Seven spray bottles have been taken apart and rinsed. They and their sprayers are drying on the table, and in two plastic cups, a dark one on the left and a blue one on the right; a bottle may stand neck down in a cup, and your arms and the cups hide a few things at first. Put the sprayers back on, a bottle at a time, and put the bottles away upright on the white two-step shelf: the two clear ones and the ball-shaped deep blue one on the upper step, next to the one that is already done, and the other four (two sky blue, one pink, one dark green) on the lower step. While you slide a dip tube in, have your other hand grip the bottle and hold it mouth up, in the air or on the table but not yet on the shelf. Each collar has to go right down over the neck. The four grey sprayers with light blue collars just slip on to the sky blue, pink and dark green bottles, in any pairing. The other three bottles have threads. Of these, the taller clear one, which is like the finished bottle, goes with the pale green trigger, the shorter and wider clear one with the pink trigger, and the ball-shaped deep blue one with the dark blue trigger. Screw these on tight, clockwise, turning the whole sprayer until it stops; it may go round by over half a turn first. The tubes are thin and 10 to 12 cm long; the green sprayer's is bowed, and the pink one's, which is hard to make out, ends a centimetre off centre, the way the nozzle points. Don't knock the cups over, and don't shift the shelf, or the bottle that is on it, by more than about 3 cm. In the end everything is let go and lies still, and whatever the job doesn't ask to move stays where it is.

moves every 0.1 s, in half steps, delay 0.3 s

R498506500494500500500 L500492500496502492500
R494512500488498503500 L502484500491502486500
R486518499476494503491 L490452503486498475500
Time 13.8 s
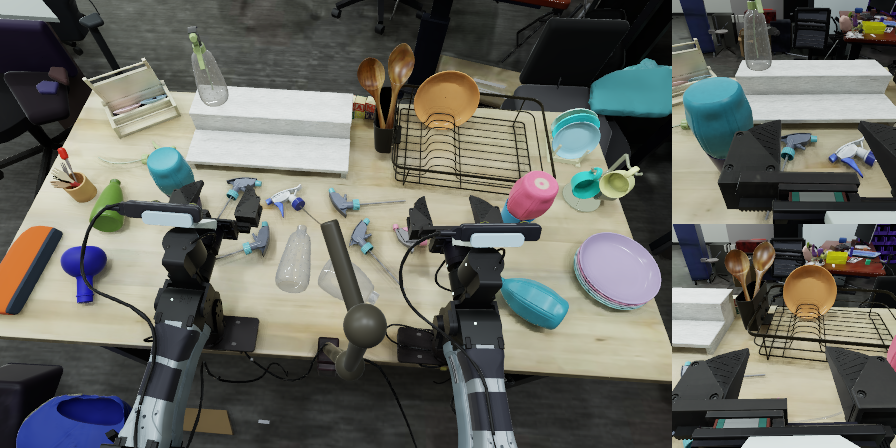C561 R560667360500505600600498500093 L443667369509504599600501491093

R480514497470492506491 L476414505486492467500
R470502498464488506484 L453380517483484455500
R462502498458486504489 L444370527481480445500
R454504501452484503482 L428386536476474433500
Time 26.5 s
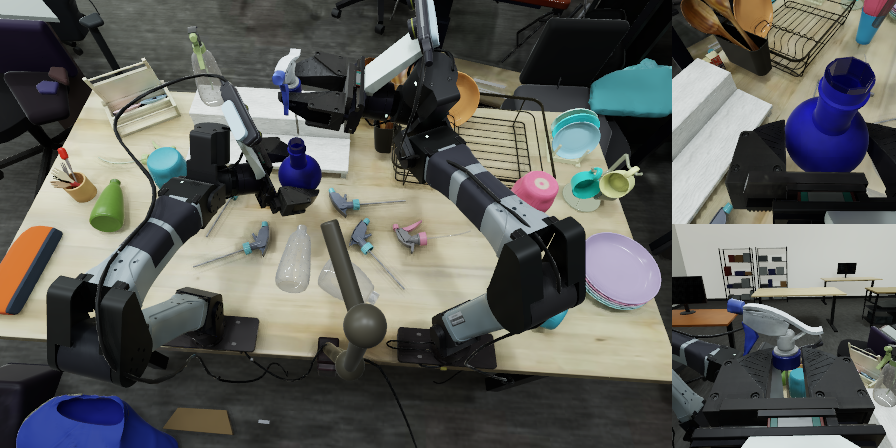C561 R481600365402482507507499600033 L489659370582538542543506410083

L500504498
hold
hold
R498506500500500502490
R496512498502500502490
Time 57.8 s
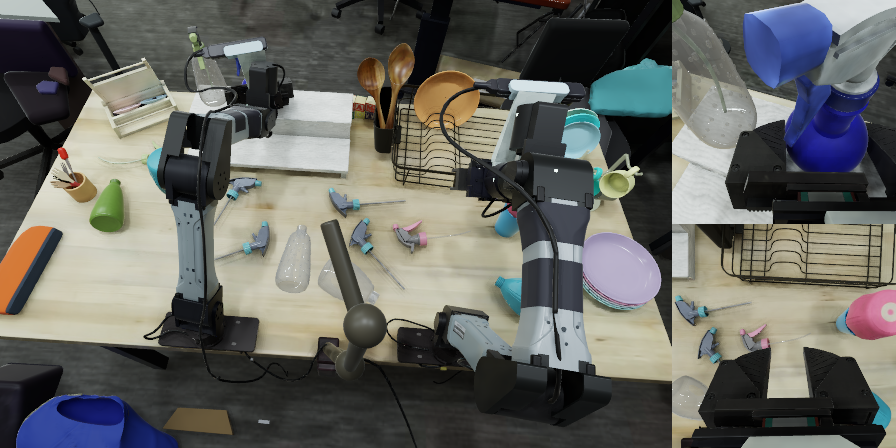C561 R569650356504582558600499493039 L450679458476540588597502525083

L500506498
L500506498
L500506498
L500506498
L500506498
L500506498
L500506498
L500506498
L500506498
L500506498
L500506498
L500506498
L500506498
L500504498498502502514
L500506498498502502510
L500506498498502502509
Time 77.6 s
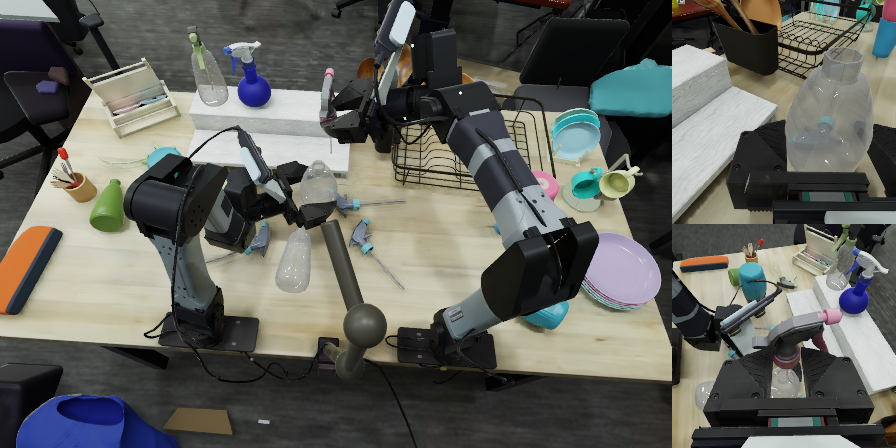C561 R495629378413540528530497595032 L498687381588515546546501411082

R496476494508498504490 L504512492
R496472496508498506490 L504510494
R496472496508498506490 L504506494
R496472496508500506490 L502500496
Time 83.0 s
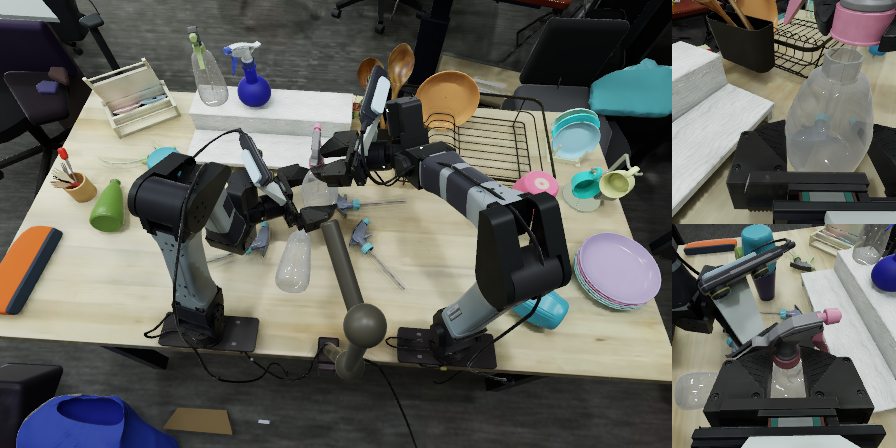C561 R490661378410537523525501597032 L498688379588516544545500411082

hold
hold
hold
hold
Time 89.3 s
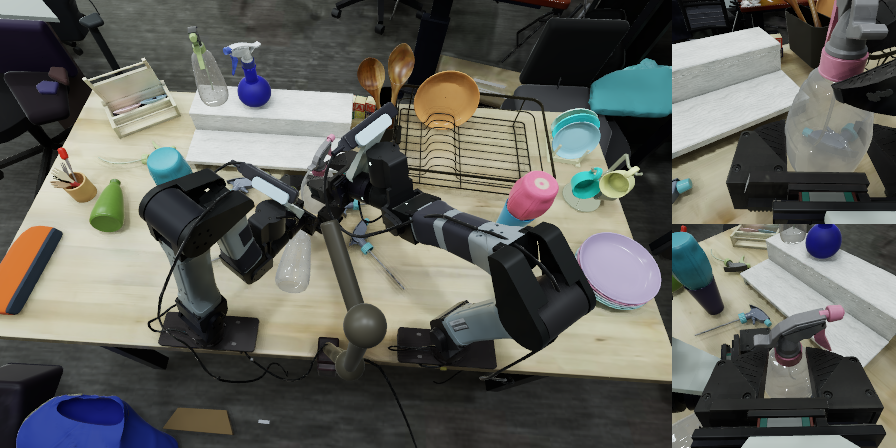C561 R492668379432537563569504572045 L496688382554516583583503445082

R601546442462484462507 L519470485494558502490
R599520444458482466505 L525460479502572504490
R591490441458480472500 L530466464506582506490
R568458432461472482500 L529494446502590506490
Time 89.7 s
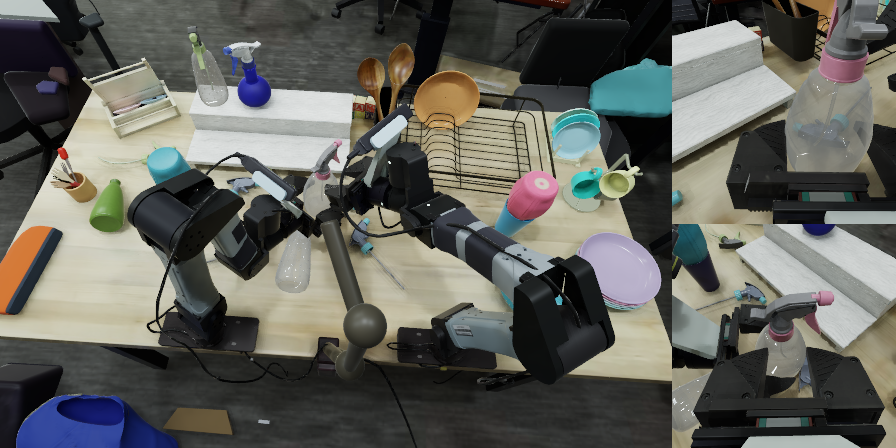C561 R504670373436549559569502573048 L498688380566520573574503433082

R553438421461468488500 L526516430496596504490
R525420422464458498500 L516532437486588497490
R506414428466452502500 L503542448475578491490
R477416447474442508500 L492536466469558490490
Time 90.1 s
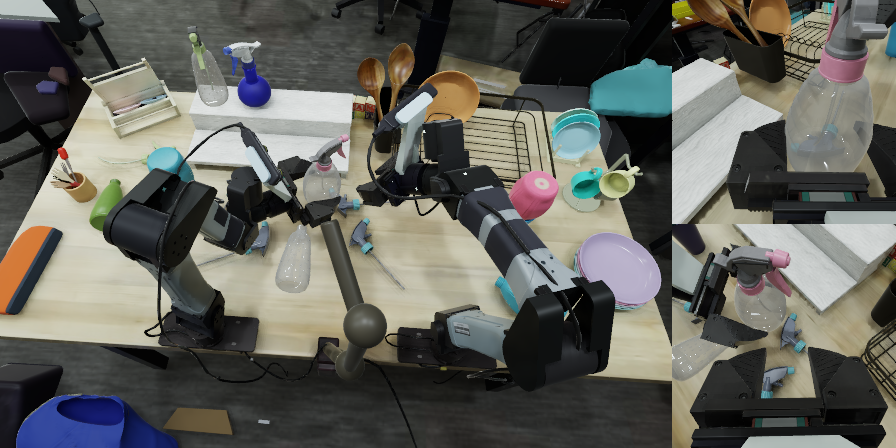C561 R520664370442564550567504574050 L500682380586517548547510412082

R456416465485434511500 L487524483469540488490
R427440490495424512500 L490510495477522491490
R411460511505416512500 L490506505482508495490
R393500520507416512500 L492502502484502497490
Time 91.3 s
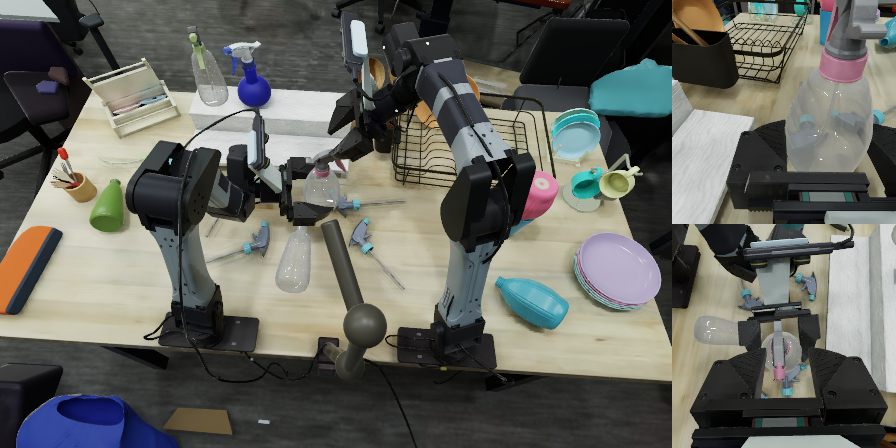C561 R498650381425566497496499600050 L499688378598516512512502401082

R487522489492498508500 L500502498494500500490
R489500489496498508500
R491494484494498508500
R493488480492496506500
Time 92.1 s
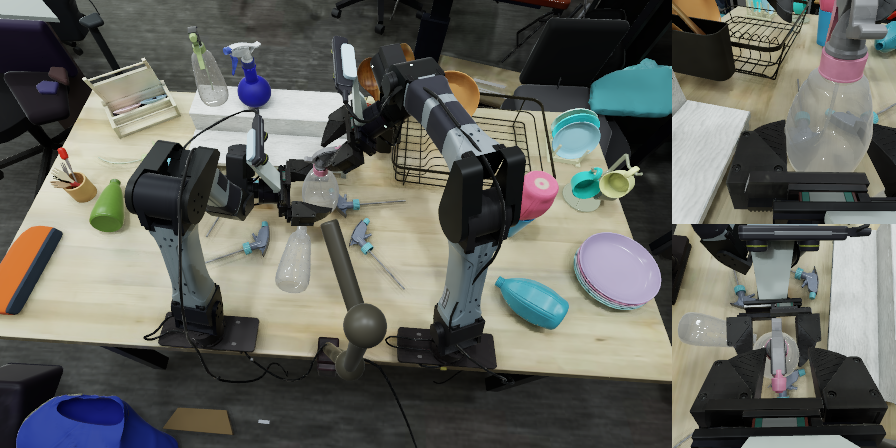C561 R495661382425566497495499600050 L499688378598516510511495401082

R495488484494498504500
R497492490
R498492494
R500494498
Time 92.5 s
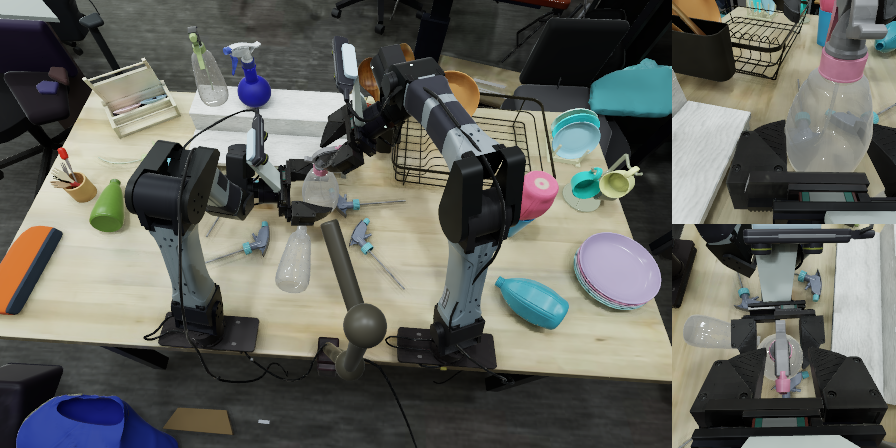C561 R494661381424565495494501600050 L499688378598516511511495401082

hold
hold
hold
hold
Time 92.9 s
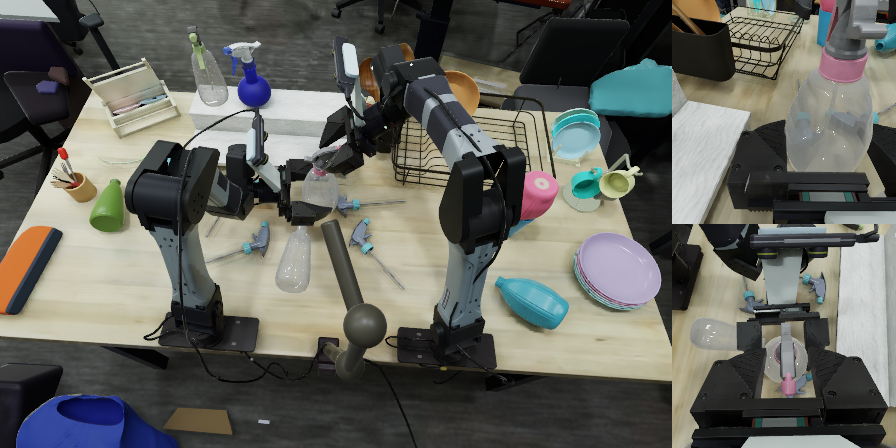C561 R494660379423564493493503600050 L499688378598516511511495401082

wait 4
R500500502502500500460
R500502502500500500460
R500502502500500500468
R500502502500500500486
R500502502500500500486
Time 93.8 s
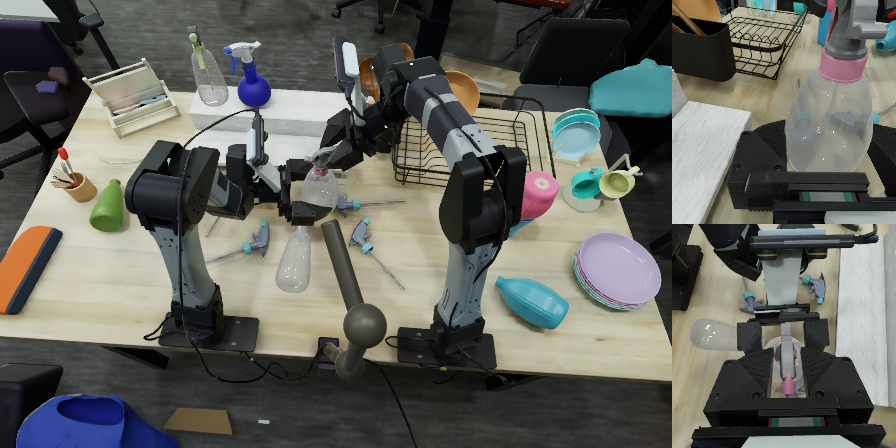C561 R494659380423564493493502600023 L499688378598516511512496401082

R500502502500500500486
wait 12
R504516508498504496490 L501484510506496498490
R507528516495510490490 L503470520514494495490
R511540519493518486490 L502456528520488493490
R517554523493524480490 L502444532526484492490
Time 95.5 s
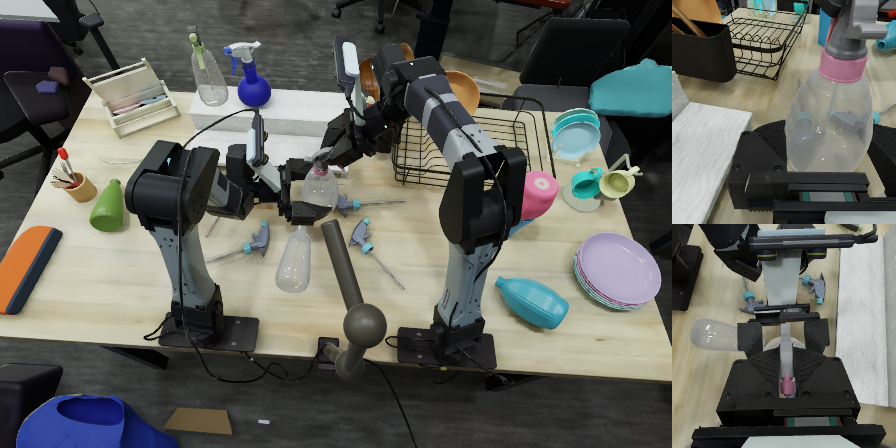C561 R494659380423564493493502600014 L499688378598516511512497401082

R517556521491534481490 L498440534525474490490
R500500500500500500490 L500500500500500500490
R500500500500500500490 L500500500500500500490
R498504506 L500500506
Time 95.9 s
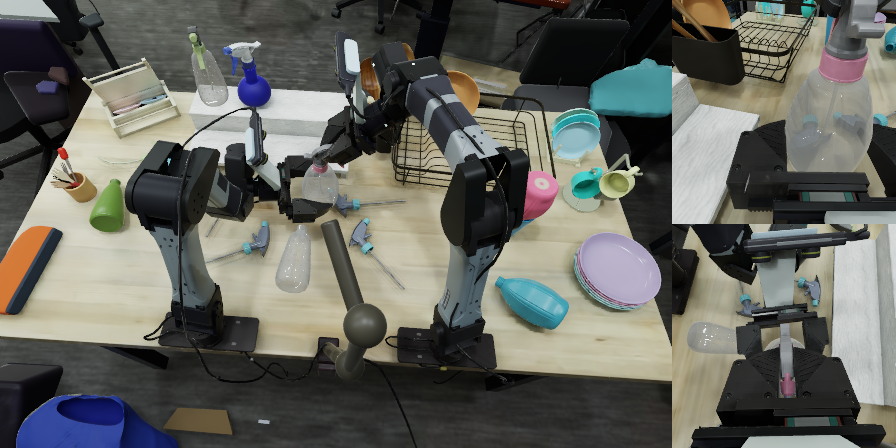C561 R494658380422563496496501600014 L499687379598515515515499401082

R498510502 L498506500
R498510502 L498508498
R498508502498498500490 L498508498498500502490
R498504502498496498490 L498508498498504502490
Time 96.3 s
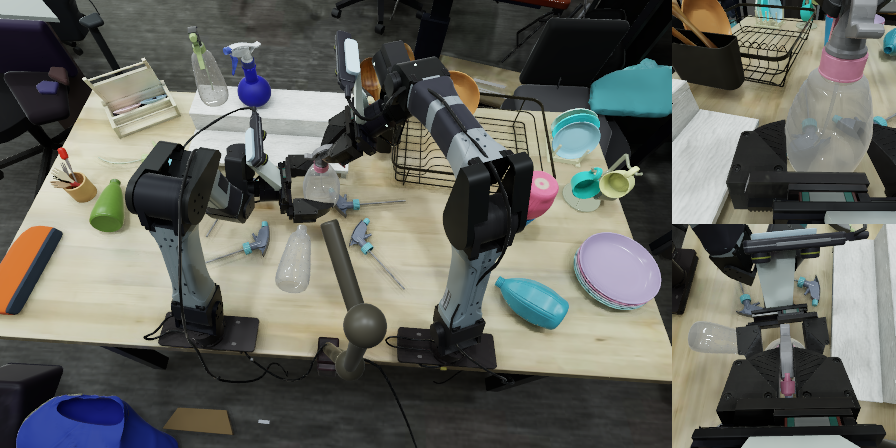C561 R494657380423563497496500600014 L499686379598514515515501401082

R498498502498494498490 L500508498
R498494502500494496490 L498508496496506502490
R498494498 L498510492496506500490
R498494494 L497514490494506500490
R498498494 L497518488494504500490
R498500496 L497520488494502502490
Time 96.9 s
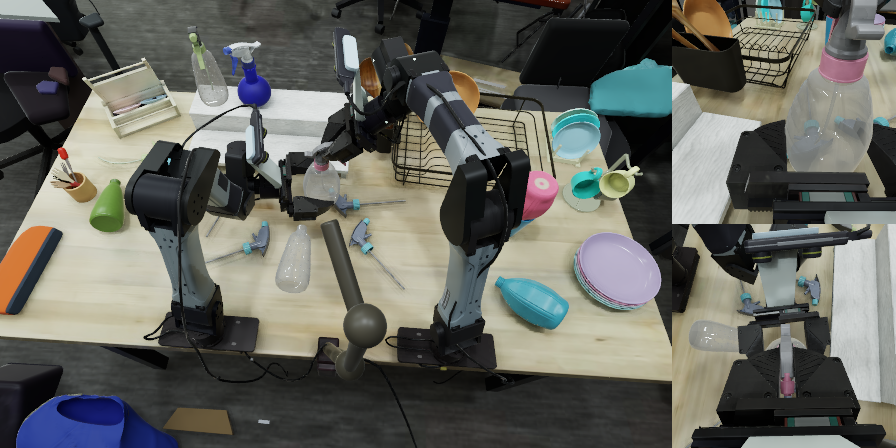C561 R494656380424564496495500600014 L500685380598514514514502401082

L497520490494502502490
L498520492494500502490
L498518494494500502490
R496496500 L498516494
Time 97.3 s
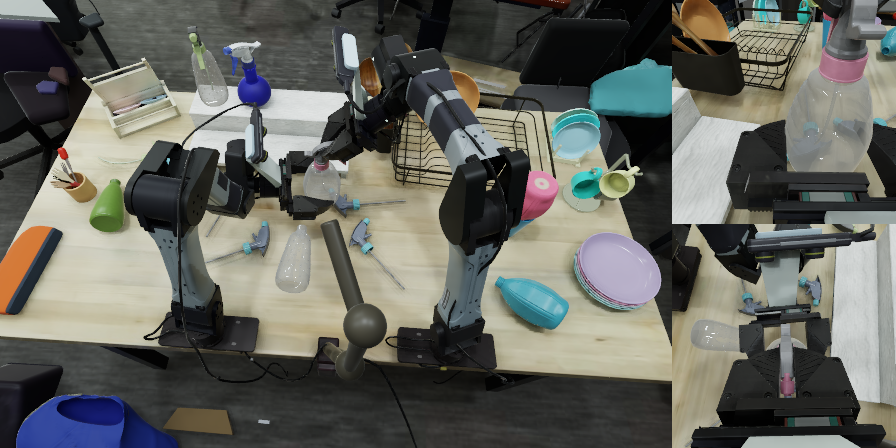C561 R494655380424565495494500600014 L500684380598513513513502401082

R498496500 L498516494
R498496500 L498514496
R500496502 L500514496
R500496502 L500514496
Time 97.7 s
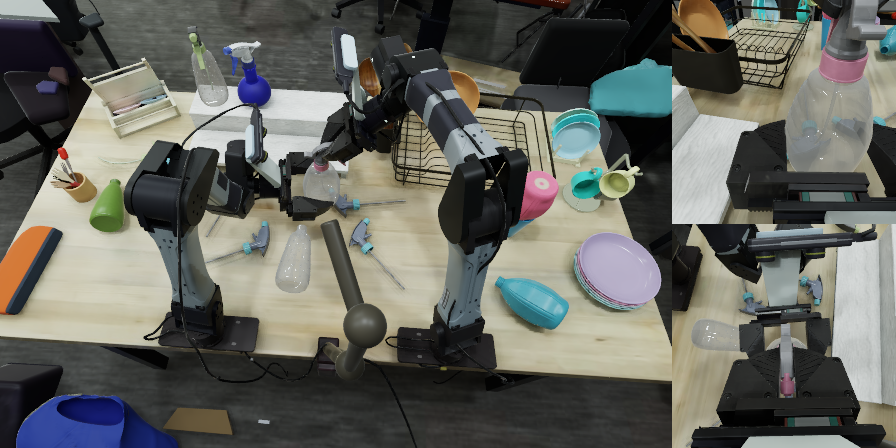C561 R494656380424565495494501600014 L499685380598514512512502401082

R500496502 L500512496
R500506502500506500490 L498510498496494502490
R498516502496512500490 L498508502498490502490
R500516502496518500490 L498508502498484502490
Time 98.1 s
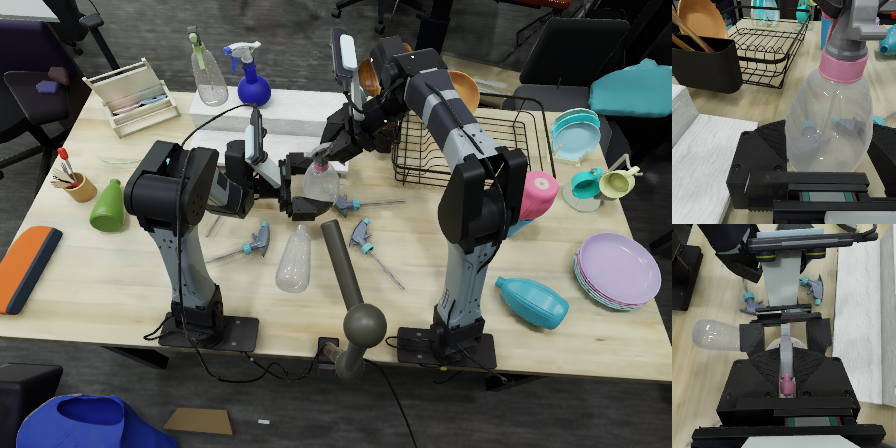C561 R494656380424565494493501600014 L499685380598514512512502401082

R502508508498522500490 L501500510502480502490
R503498514502528500490 L501488522506476500490
R505494518504530500490 L500484530508474500490
R505494522504534500490 L502484536508470502490
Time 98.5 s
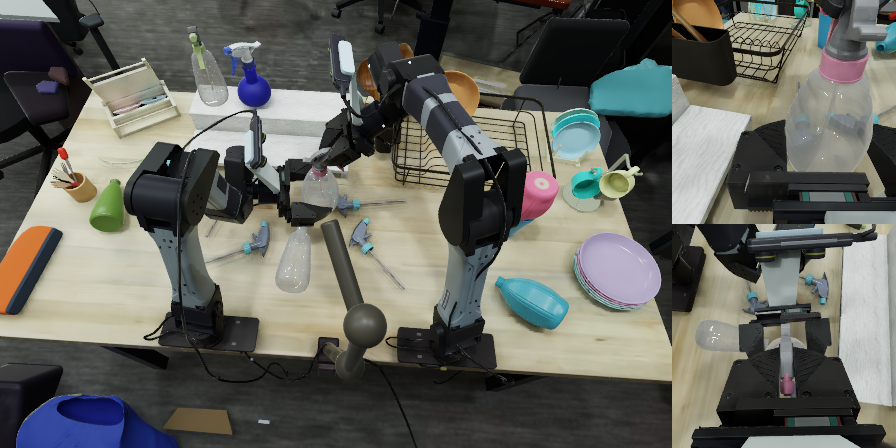C561 R493658378424565493494504600014 L499687377598515512513498401082

R500500500500500500490 L500500500500500500490
R500500500500500500490 L500500500
R500500504 L500500504
R500498504 L502500504
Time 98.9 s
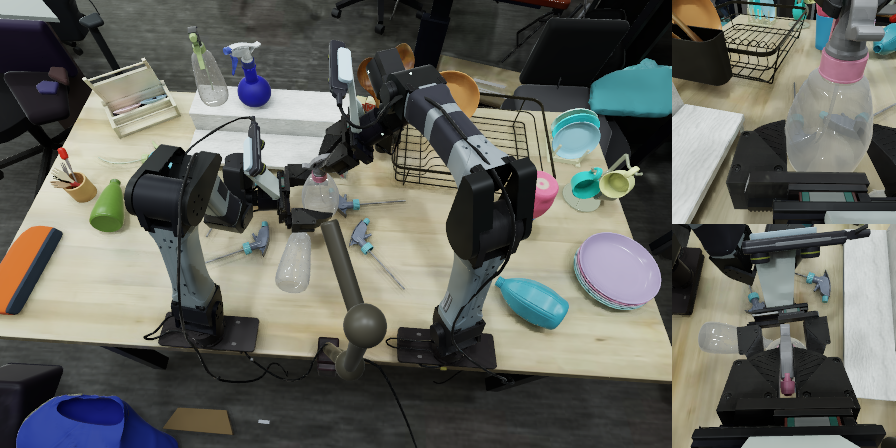C561 R493658375425566496498503600014 L499687374598513513513499401082

R500498506 L502498504
R500498506 L502498504
R500498506 L502498504
R502498506 L502498504
R500498506 L502498506
R500498504 L502498506
R500498504 L502498506
R500498502500502502514 L502498506
R502496498500502502506 L502496506
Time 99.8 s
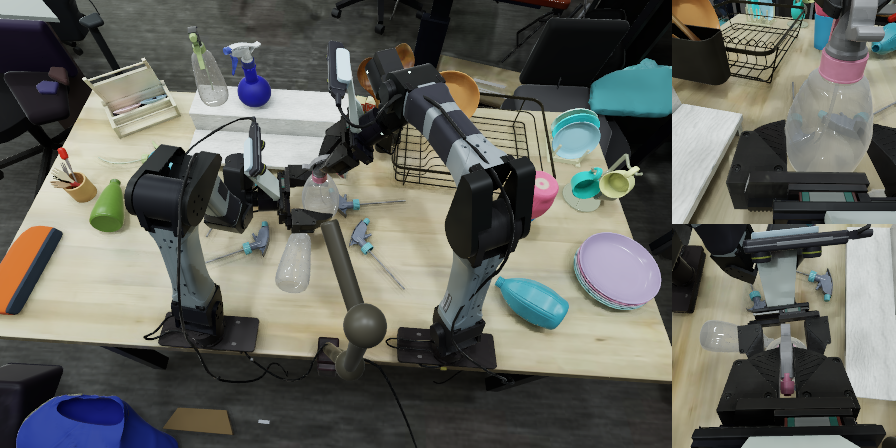C561 R493659374426567495497504600014 L499688373598514512513498401082

R505490490496500500518 L501494510
R512490471488496497510 L503484510508498498490
R522482467482498493513 L496472528514488497490
R530470466477500489506 L489464547520476499490
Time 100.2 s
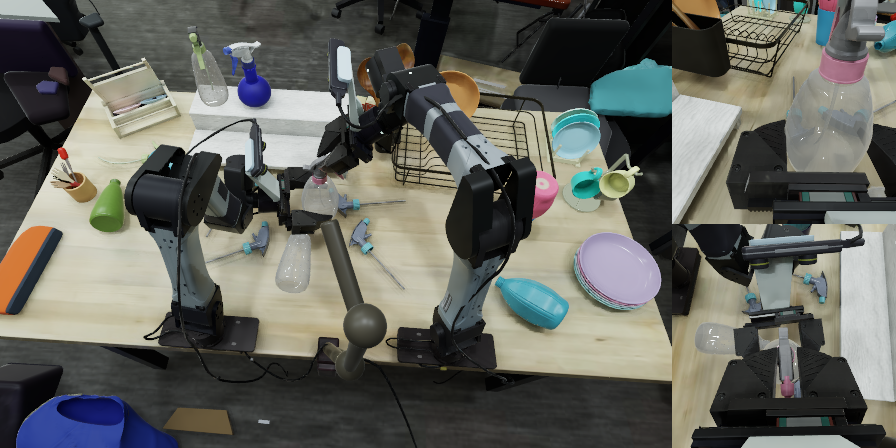C561 R492657376424565498498501600024 L499690373598516514515495401082

R551456475475516485500 L478448573530462500490
R567456478473530482500 L471428594540452502490
R597464484473554478500 L467408620548448505490
R623462487476572473500 L464400638553446509490
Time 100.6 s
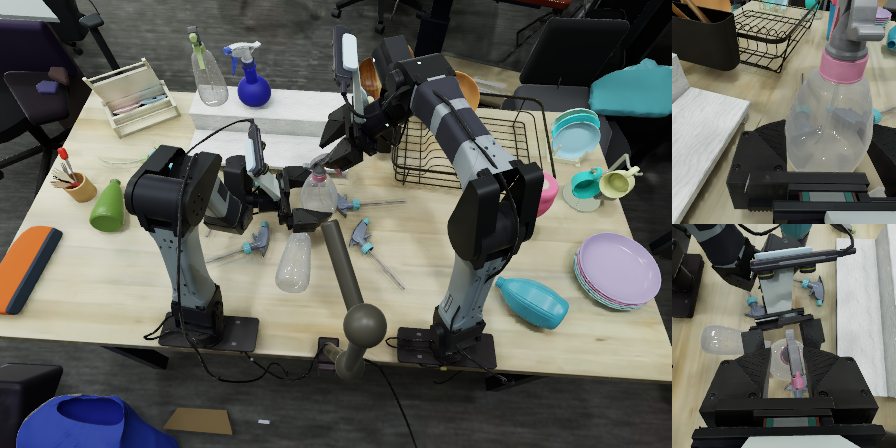C561 R494650375424565500500501600038 L498691376596518521522496403082

R649470473478588471500 L471390658546446505490
R662490460474598471500 L478386668538448502490
R668528454468604472500 L490392671526450496490
R670550460466606472500 L496404669514450493490
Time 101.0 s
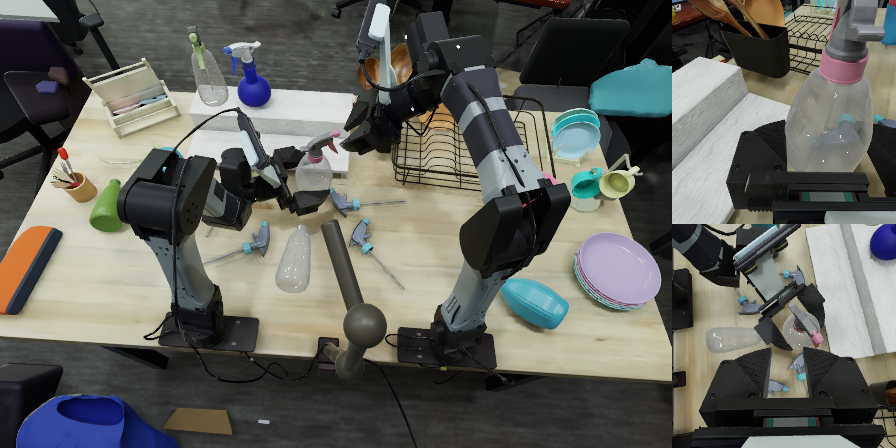C561 R505640377427568512520504598038 L495685388589519542541510409082

R670570464469608476500 L510436666495452486490
R670576466471610478500 L516462665481450481490
R668576468479610481500 L525486657473452476490
R667568472487610483500 L533498648470456472490
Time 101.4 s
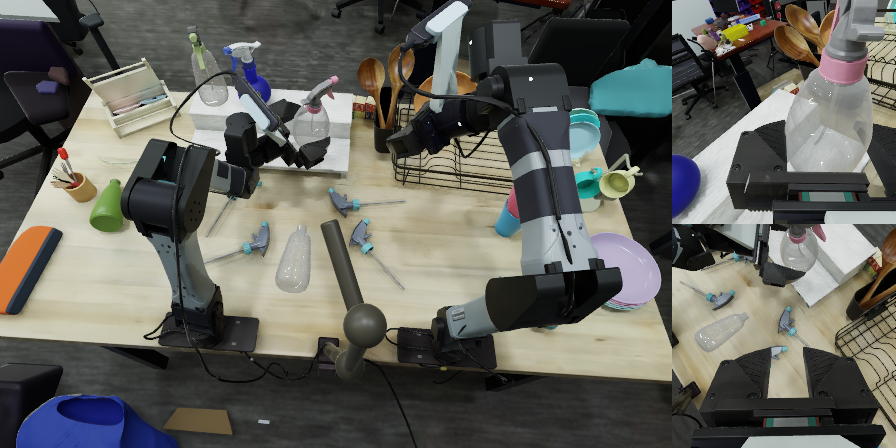C561 R531633369450574544569504572038 L493669417573511567564525427082

R651566473493600486500 L539506620478466473490
R635562472497592488500 L542508600488476475490
R601554476498568492500 L536504566503488480490
R575548480496550492500 L535492544515498485490
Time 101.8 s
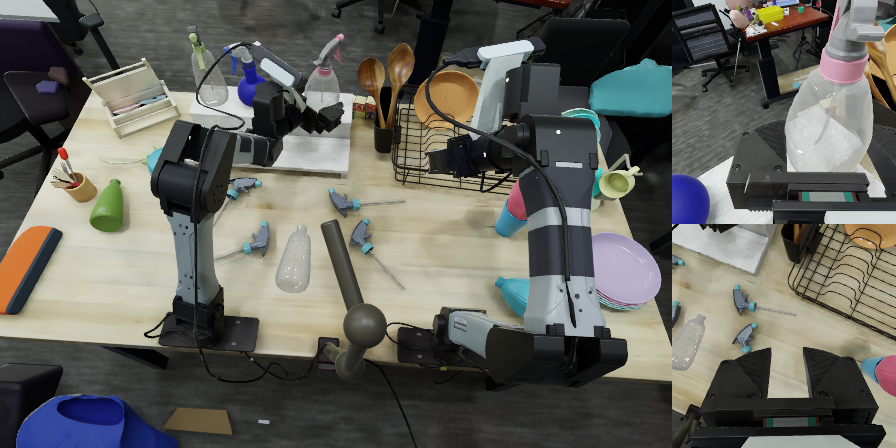C561 R554641362481579558596504526038 L499668441559516580579511440082

R545540483492526492500 L526484527517502489490
R525538484486510493500 L521478519517502489490
R517534487486504493500 L517486511512502491490
R517532489486504493500 L515494509508502494490
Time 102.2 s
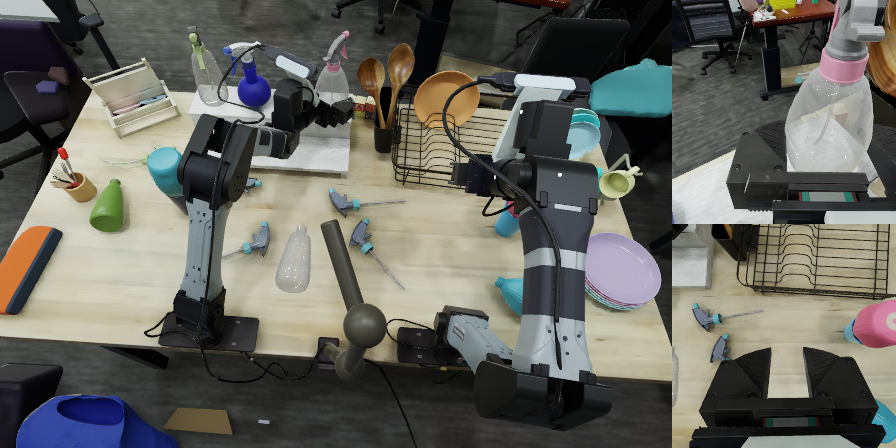C561 R567646357500577563600504495038 L504676450554518582583504444082

R515532489486504493500 L514494507506502494490
R516530491486504493500 L514494507506502494490
R516530491486504493500 L512494505506502494490
R516530491486504493500 L512494505506502494490
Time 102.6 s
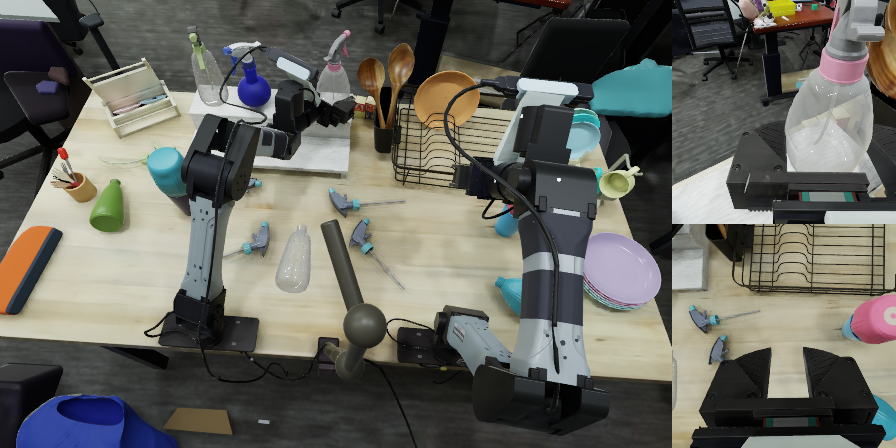C561 R567647357502577563600504493038 L504676451554515583583504444082

R514528491486502495500 L512494505506502494490
R510524491488502495500 L512494505506502494490
R508516492492500496500 L512494505504502496490
R504508494 L510494503
L506496500
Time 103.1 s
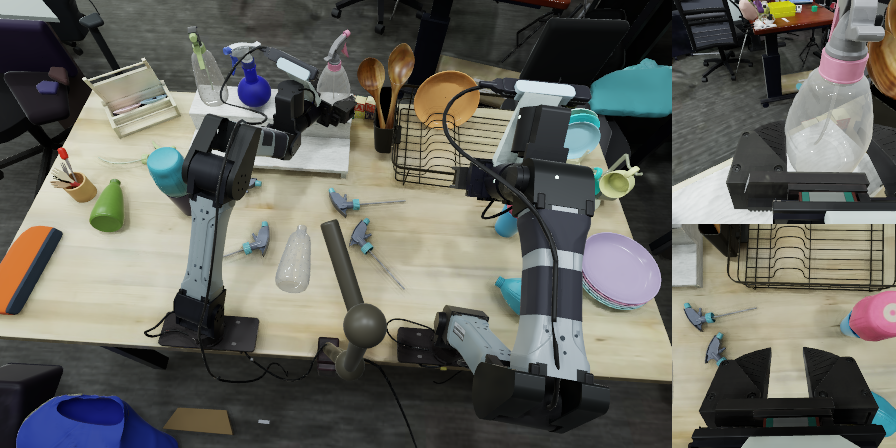C561 R568649357503579561600503492038 L505676452554515583583504444082

L504496500
L502496500
L500496500
L500496500
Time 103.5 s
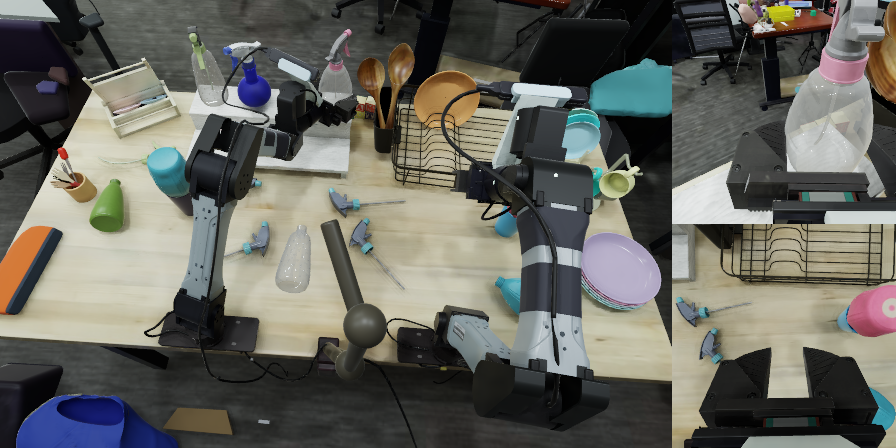C561 R569651356504581558600501492038 L506676452555513583583504444082

L500496500
L500496500
L500496500
L500496500
hold
L500496500
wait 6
L500496500502500500514
L500496500502500500511
L500496500502500500510
hold
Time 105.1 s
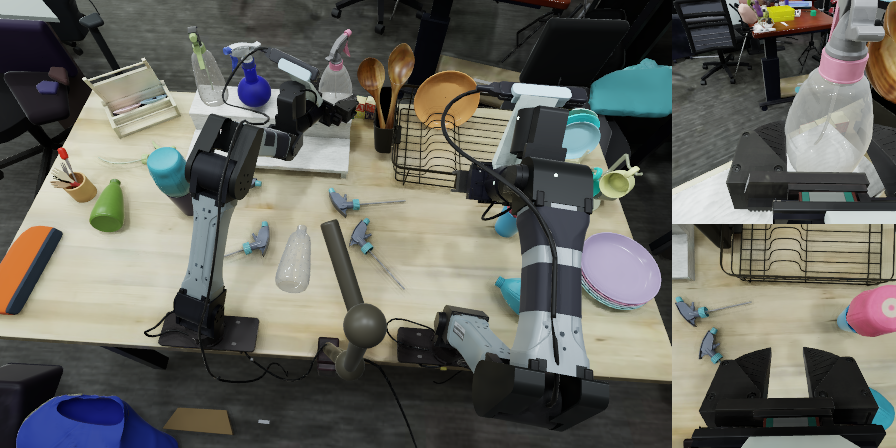C561 R569651356504581558600501492038 L506676452555513583583504444082

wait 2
L498500500498500500500
L498504498494500502500
L498492498492500502500
L498480498490500503500
L495450488496502502500
L493416478504504500500
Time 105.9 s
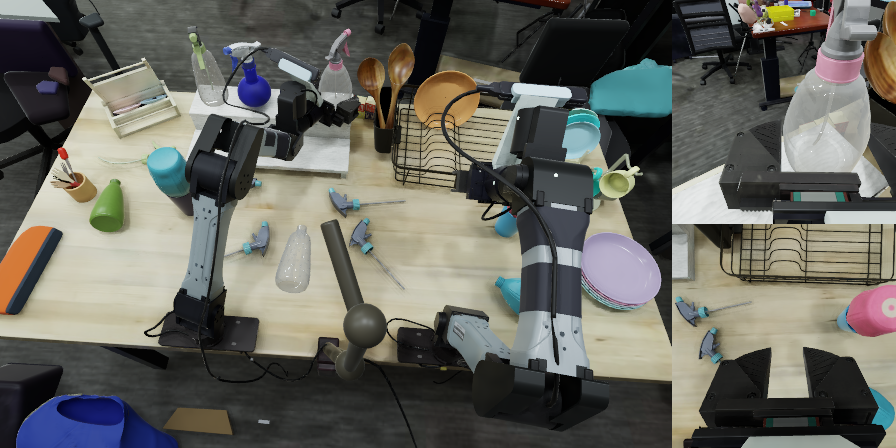C561 R569651356504581558600501492038 L506676452555513582583504444092

L480388459514506497500
L466378440520506497500
L441438423509500517500
L419494419498492536500
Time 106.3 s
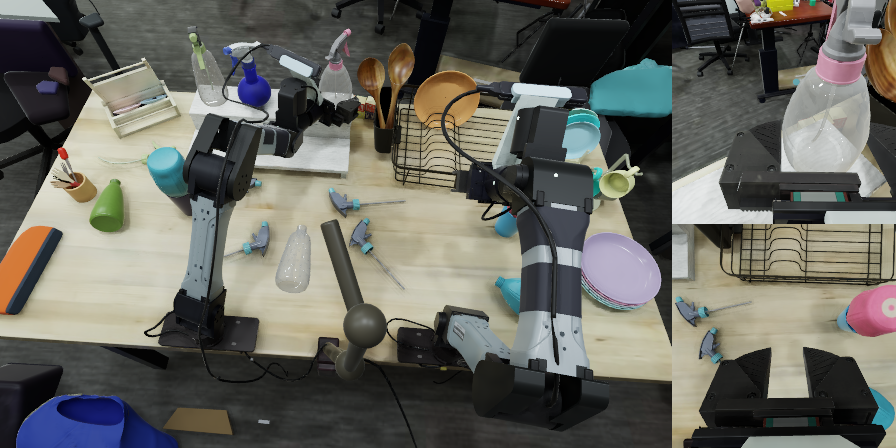C561 R569651356504581558600501492038 L506674451555517582582503443092

L405536415488490561500
L403564412481492581500
L402566404478498597500
L400568394472504608500
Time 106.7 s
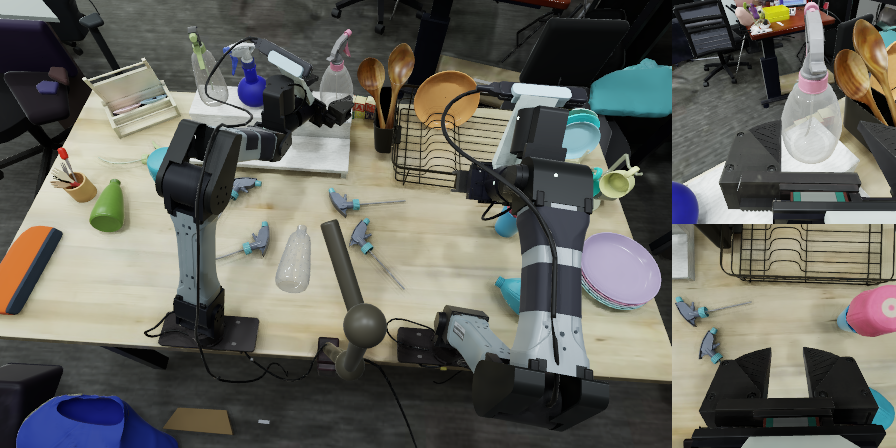C561 R569651356504581558600501492038 L500665439555518581581511442092

L393568382466508610500
L388570372461510613500
L378566365454510611500
L374556361450512609500
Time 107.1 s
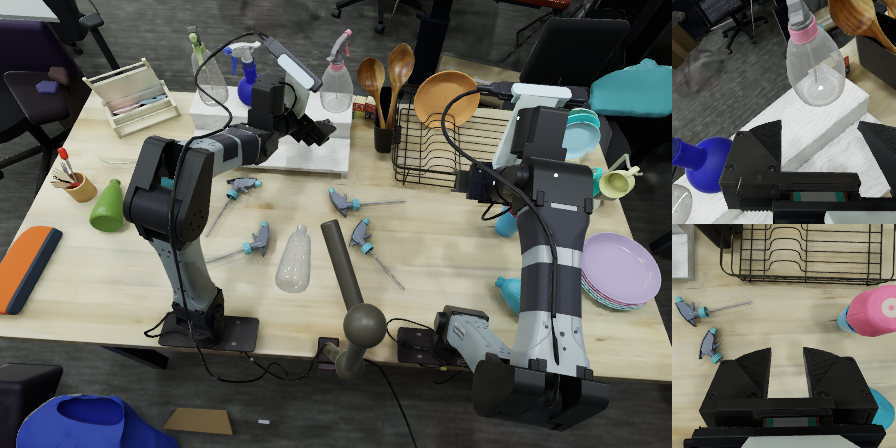C561 R569651356504581558600501492038 L490669429544540581573536442092

L366532364450512607500
L358516364450510605500
L352502366450508605500
L348494367448508605500
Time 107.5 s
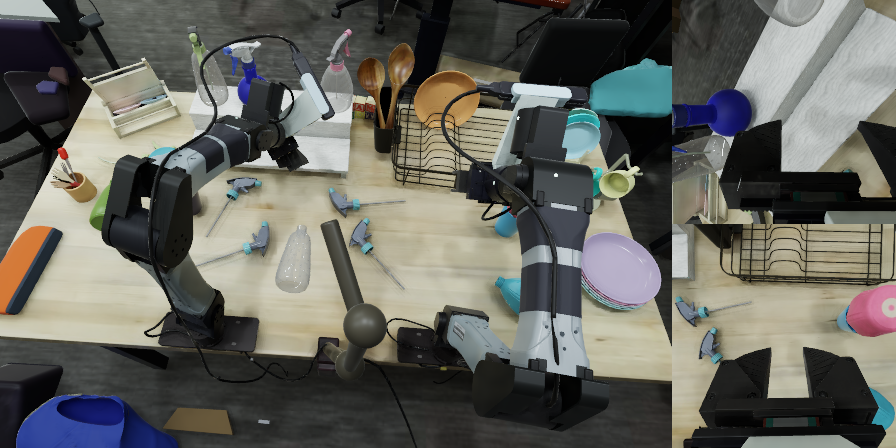C561 R569651356504581558600501492038 L474677412515572568542558430092

L346484375448506605500
L345472383450506605500
L350460397452506605500
L352452407452506607500
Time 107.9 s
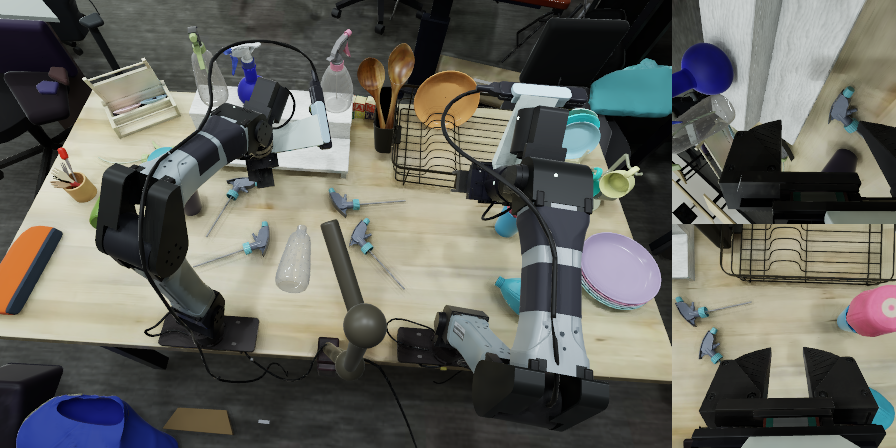C561 R569651356504581558600501492038 L457678397481583552511554417092

L365448422452506607500
L376448435452508607500
L399454448455510595500
L415458455461510582500
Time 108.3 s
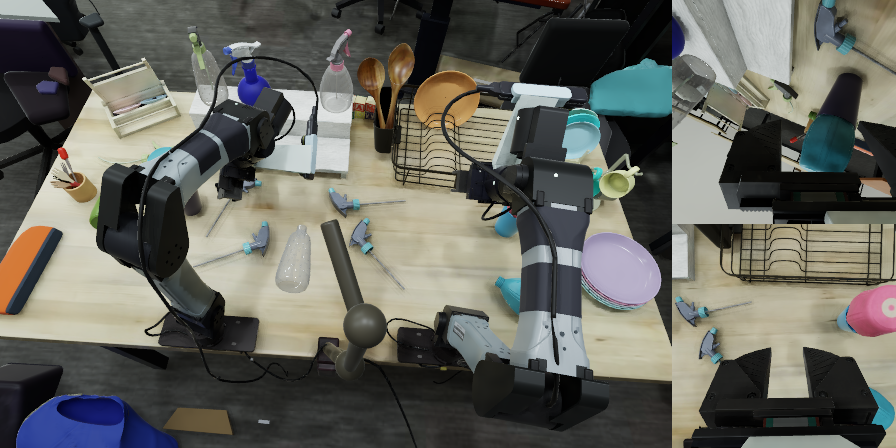C561 R569651356504581558600501492038 L439675386445574538487538408092

L440476459469506558500
L460494464474504540500
L472496470480502527500
L476494471481502521500
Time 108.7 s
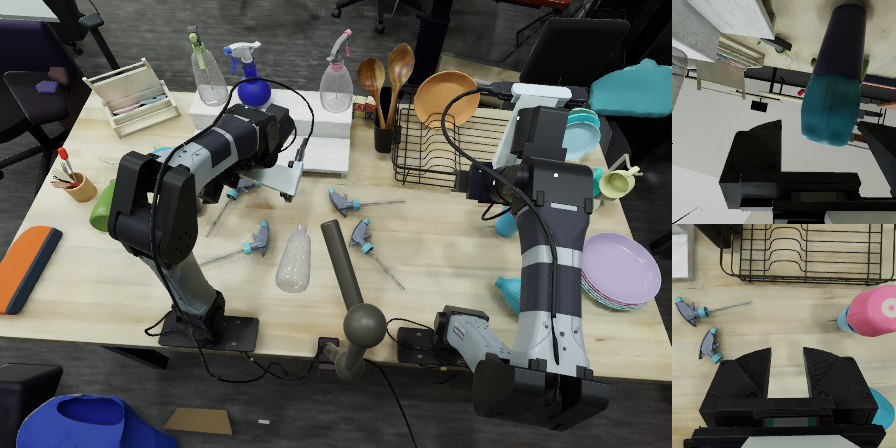C561 R569651356504581558600501492038 L427671382422554531474518405092

L478490473483500519500
L478490471483500517500
L478490471483500517500
L480490471485500517500
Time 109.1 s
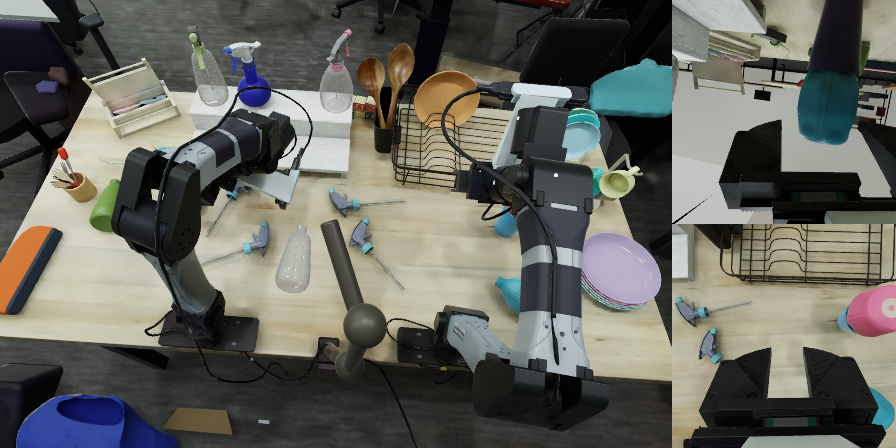C561 R569651356504581558600501492038 L425672381419550530473513405092

L480492473485500515500
L485494477487500513500
L491494484490500509500
L493496490494500504500
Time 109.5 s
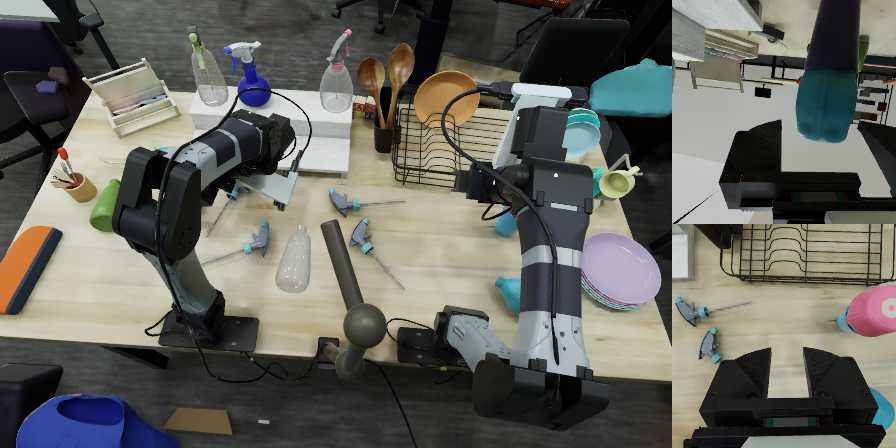C561 R569651356504581558600501492038 L424671380417548529472510404092

L498500494
hold
hold
hold
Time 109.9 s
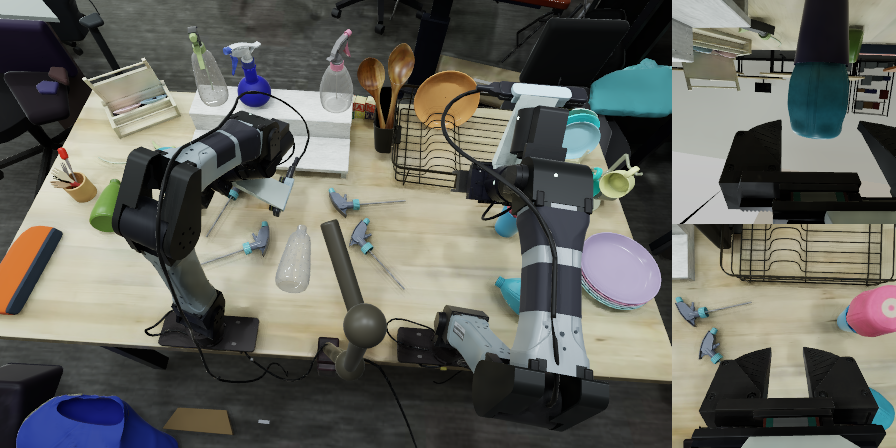C561 R569651356504581558600501492038 L423671378415545527472505404092

hold
L501508516500506498500
L500514532502510496500
L482520541502510496500
L467518544506510496500
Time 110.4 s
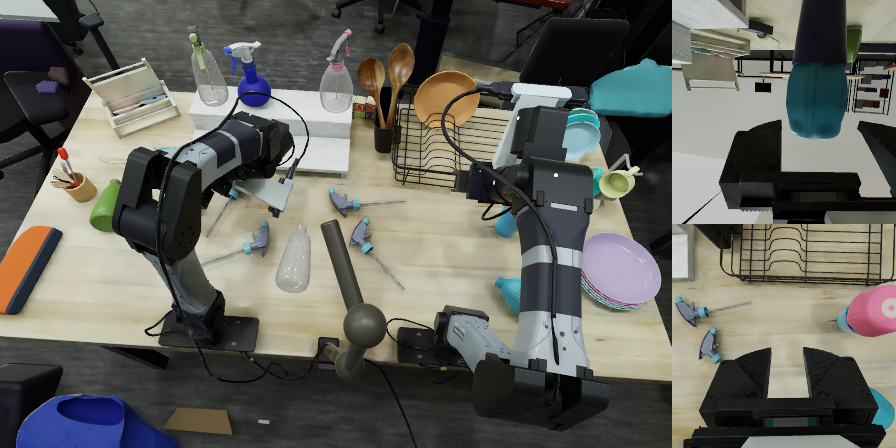C561 R569651356504581558600501492038 L423671378415545527472504404092

L450516539508504496500
L450510535510504495500
L458504535512504495500
L460506530512502495500
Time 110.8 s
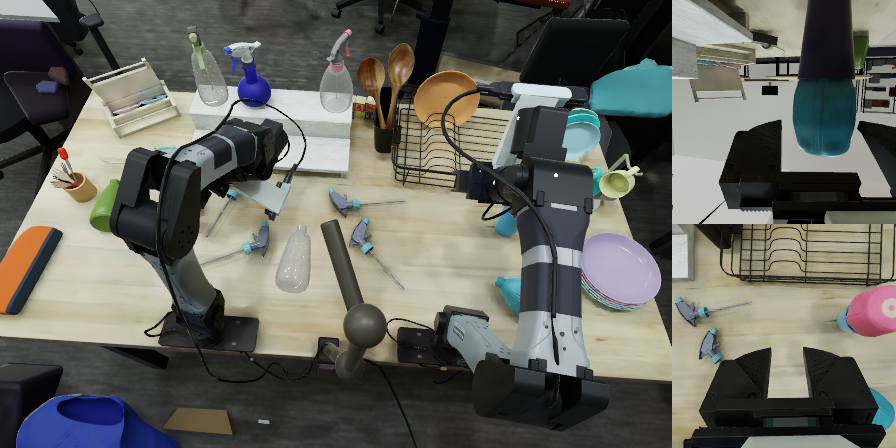C561 R569651356504581558600501492038 L419676380416546528468500405092

L465502524510502495500
L471500520510500495500
L479496511510498495500
L482494501510496495500
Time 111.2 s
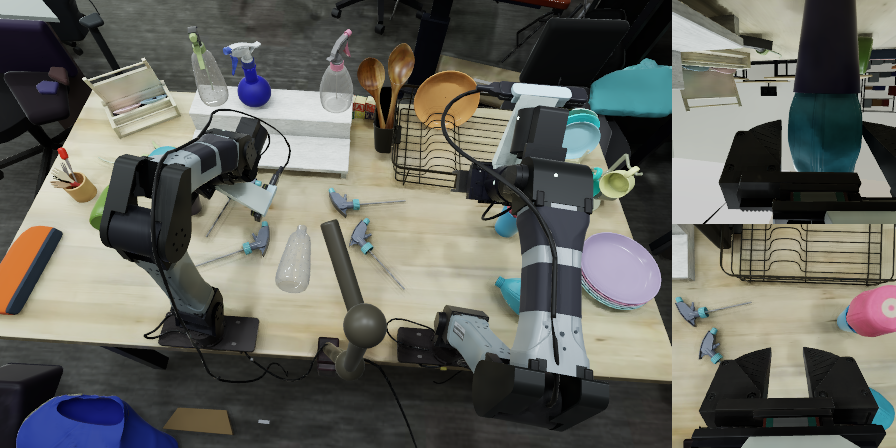C561 R569651356504581558600501492038 L411680382416546527469499405092

L488492501510496495500
L492490502510498495500
L496488508512498495500
L496488508512500495500
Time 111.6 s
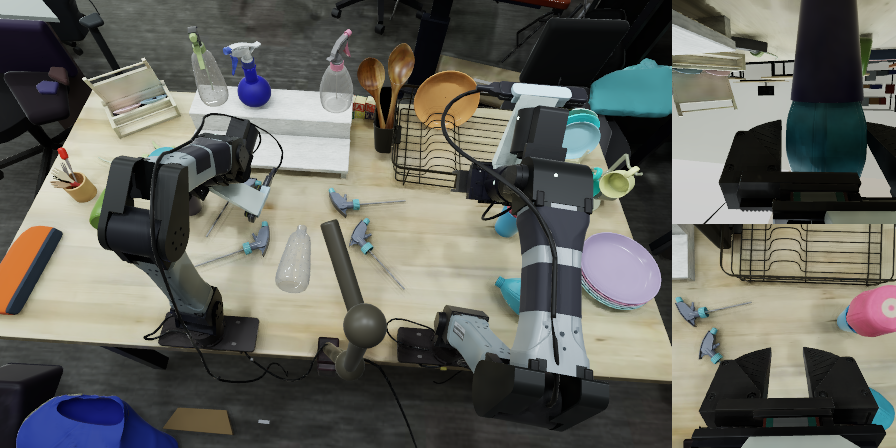C561 R569651356504581558600501492038 L408681381415546525470498405092

L496486508512500495500
L496486508512500495500
L499488510510500495500
L500496508506500496500
L502502506
